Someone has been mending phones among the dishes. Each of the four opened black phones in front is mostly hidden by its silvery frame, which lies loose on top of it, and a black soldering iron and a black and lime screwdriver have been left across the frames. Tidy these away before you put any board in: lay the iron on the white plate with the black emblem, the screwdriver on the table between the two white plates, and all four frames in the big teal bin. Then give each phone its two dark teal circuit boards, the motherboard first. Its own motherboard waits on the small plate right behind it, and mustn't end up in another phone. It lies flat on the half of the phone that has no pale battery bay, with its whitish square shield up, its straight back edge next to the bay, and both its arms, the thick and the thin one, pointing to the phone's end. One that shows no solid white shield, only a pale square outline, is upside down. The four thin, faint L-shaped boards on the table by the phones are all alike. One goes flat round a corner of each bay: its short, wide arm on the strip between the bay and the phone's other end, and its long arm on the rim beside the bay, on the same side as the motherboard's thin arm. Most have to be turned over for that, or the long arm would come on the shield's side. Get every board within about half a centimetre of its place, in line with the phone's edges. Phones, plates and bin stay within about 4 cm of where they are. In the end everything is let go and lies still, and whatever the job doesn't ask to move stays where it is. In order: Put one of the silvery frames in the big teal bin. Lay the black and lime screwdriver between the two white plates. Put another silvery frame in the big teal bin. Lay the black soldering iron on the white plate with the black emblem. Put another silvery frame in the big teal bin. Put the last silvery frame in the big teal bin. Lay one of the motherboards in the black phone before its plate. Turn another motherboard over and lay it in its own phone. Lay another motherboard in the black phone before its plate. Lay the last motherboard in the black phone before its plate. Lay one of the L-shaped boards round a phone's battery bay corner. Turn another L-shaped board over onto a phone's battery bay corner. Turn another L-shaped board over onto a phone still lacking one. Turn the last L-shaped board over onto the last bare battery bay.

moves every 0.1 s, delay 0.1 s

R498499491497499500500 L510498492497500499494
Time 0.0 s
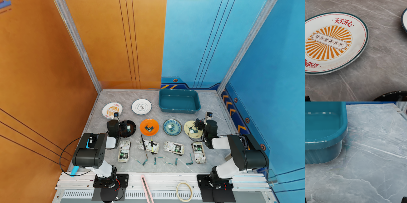C550 R596705379517540590598499482092 L436710377487546588599508510092

R497497482495499501500 L521496484494500499494
R495494473492498501500 L530492476492499498488
R494492469491498501500 L532490472490498498488
R492498466488498502500 L528496468487496498488
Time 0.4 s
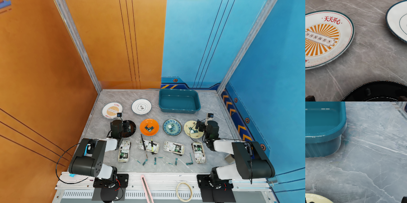C550 R596702374517543589598498483092 L444707373491549587600507506080

R493507472488498502500 L515501476488495499488
R494512469486498502500 L514500476488494499488
R493512465485498502500 L518498475488494499488
R491506459485497502500 L526493471488495499488
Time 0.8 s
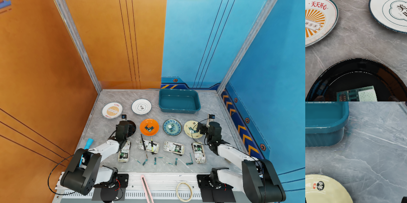C550 R594700366515550585599498485092 L453707365492559580600506506061

R493505467488498502500 L518491478492495499488
R494507466486498501500 L514493476491493500488
R493508465484498501500 L516495473489493500488
R492501462485498502500 L524492470488494500489
